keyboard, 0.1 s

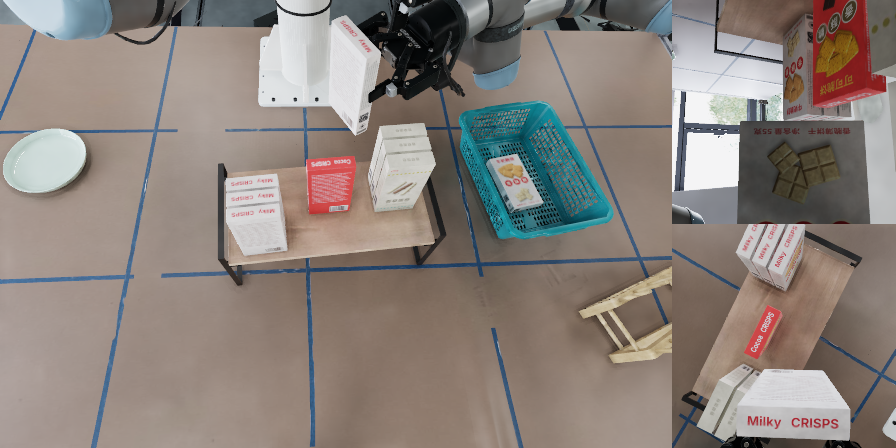R 63 294 428, 0 100 -1, -56 1 83, 88. L 49 396 416, -83 18 -54, 54 0 -84, 76. Camera 798, 5 91 42, 100 -5 0

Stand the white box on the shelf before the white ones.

R> d3 w1 L> x1
